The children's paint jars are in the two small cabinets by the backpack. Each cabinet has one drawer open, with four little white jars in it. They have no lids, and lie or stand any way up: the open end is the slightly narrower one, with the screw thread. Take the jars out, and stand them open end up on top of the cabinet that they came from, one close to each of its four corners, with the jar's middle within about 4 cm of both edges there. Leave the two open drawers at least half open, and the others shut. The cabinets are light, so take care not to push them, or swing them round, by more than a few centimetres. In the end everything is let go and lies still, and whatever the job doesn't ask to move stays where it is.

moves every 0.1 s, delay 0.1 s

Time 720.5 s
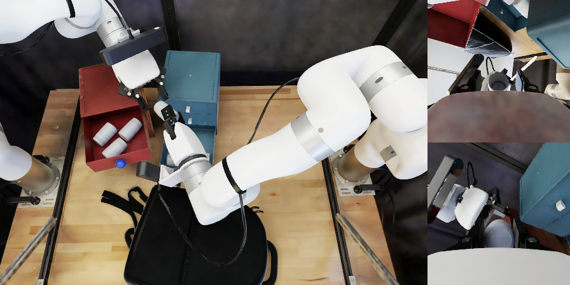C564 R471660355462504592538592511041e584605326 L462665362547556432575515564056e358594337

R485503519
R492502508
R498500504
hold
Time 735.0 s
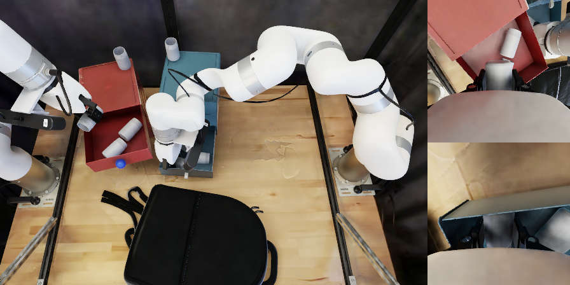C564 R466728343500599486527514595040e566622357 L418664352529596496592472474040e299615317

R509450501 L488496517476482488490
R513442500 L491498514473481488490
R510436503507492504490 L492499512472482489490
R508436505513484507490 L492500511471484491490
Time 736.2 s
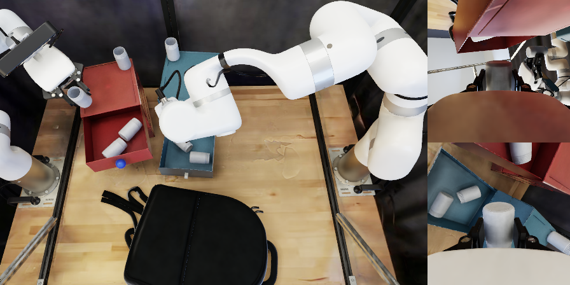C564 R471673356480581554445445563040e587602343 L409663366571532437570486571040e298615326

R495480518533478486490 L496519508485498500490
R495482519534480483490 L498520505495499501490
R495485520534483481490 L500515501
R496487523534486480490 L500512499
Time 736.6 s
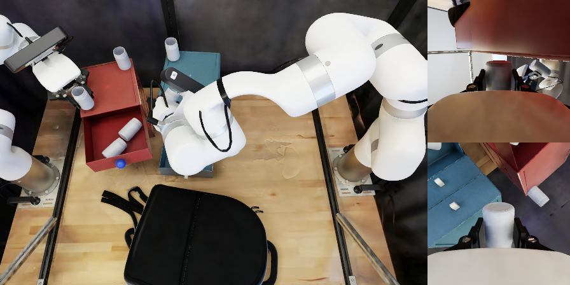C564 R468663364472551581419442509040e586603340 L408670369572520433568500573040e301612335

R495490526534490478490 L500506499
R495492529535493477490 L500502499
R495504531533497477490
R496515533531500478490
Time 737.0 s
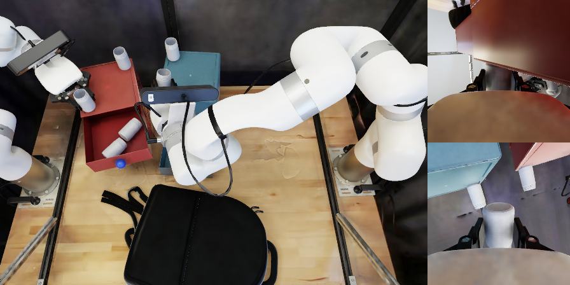C564 R466656376470513594406477473040e581606339 L407673368572520433568500573040e302612337

R498528522518500487490
R501533510506501495490
R500523501
R499519500
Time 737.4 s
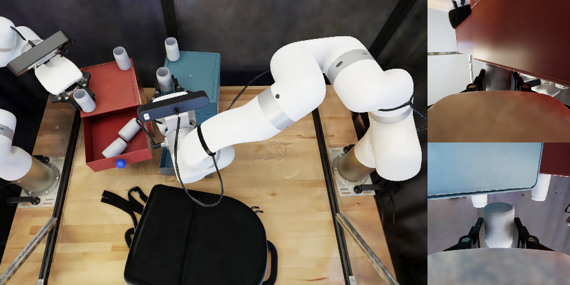C564 R465666383471496596404499471040e573612339 L407673368572520433568500573040e302612337

R500509501
R500503500
hold
hold
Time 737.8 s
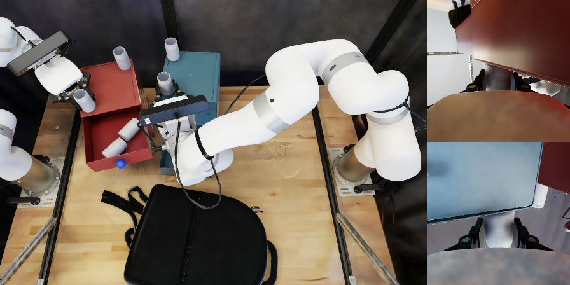C564 R465669383471496596404499471040e571613339 L408673368572520433568500573040e302612337

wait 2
R500500500500500500519 L500500500500500500519
R500500500500500500519 L500500500500500500519
R500500500500500500517 L500500500500500500517
R500500500500500500506 L500500500500500500506
hold
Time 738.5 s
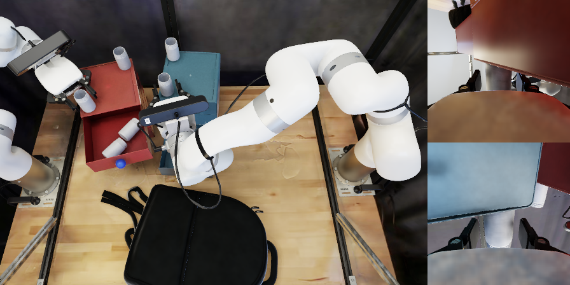C564 R465669383471496596404499471057e571613339 L408673368572520433568500573057e302612337

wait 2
R504493488 L491496509
R508485476 L482492517
R511488463490498510500 L477480528
R515496460481497520500 L475471531
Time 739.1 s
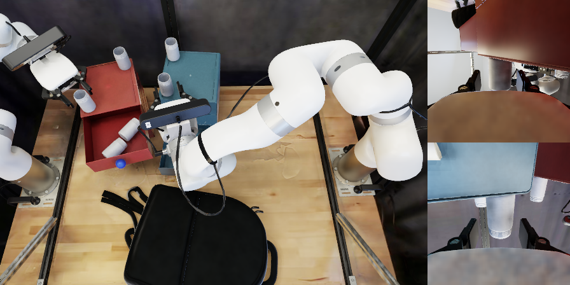C564 R467666377472498596404496472058e574611338 L403670372571520432569501573058e302612337

R515504467475498527500 L495463519499498506500
R513513475471499530500 L517458503498498514500
R512516484471503529500 L528466487497500524500
R512516487470505528500 L530475483495499532500
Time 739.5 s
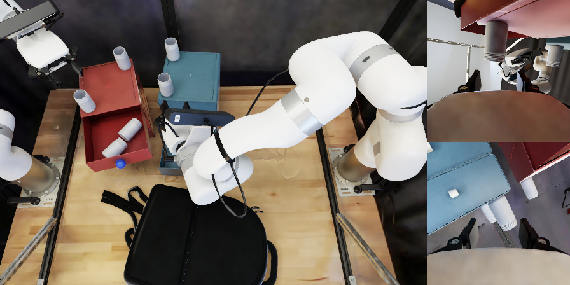C564 R473670364466523591417447483058e583605337 L403655377569527433565516574058e305609334

R510518489469508528500 L529485480496497535500
R510517492470511527500 L528489481497494535500
R509519493470513525500 L526493480498492535500
R509519494469515524500 L524497480500491535500
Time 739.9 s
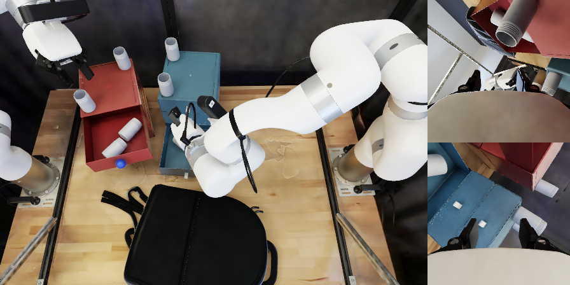C564 R476679359463549579448419525058e591600338 L415649369553554435540552575058e316602329

R508520496469518522500 L523501480501489534500
R507521497469520520500 L522504480502487533500
R506523498469523518500 L519509480505485533500
R507524500470524517500 L518512480506484532500
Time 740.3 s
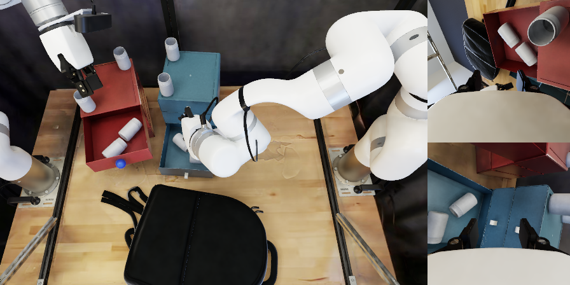C564 R479689355463573558495436577058e597598340 L424652360528579445486560579058e327597326

R505526500470526514500 L515518479507484530500
R506528501470527512500 L513523479509483530500
R502531502471529510500 L509530478511482528500
R503536504471530506500 L507535478512482525500
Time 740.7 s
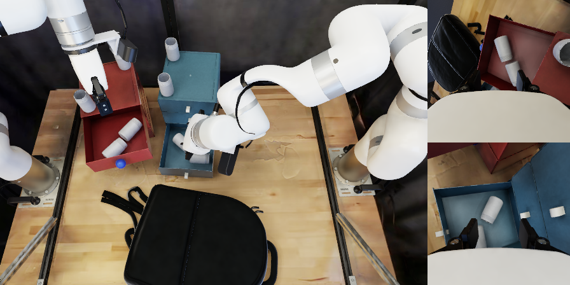C564 R480698354465586538535474590058e597598343 L429659353505591459446538575058e335595325

R498543505473528504500 L501544478511485521500
R494548508476526502500 L497550479510487518500
R497532505487514500500 L496532486505493511500
R500511503497503500500 L497510494500500504500
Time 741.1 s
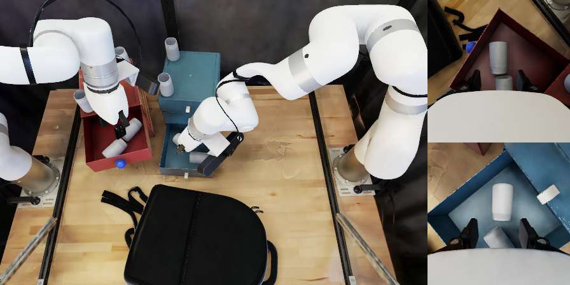C564 R479714356471594518568507573058e589602349 L429676346487595472423508564058e341594325

hold
hold
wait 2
R496513503499501500500 L498517495501499501500
R491526506 L495534490502498502500
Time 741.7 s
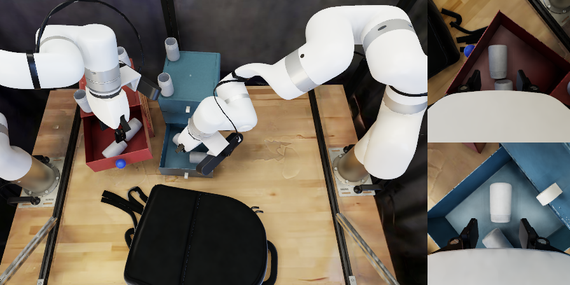C564 R477717356470594516568510572058e586604350 L430679345486595473423506563058e342594325

R492530507 L491536487501499503500
R493523506 L492529490
R494516504 L494521493
R495514504 L495517494
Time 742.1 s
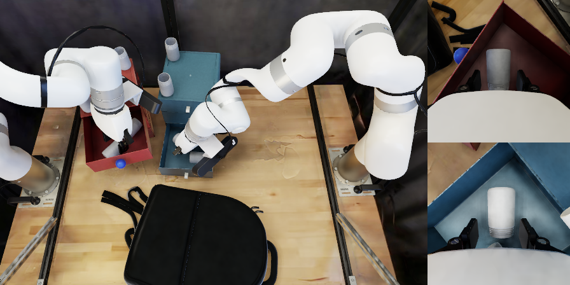C564 R475727358470594516569509572058e580608353 L427691341484595474422504562058e342594325

R497507502 L497509496
R499503501 L498503498
hold
hold
